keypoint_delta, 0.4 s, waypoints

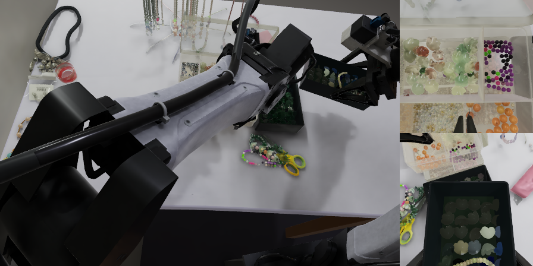R 319 436 331, -61 77 20, 32 1 95, 71. L 113 490 318, 1 85 53, 100 1 -5, 2. Camera 571, 8 90 42, 100 -9 0

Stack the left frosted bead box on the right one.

R500500500503500510496500490 L512507509494494510503494508
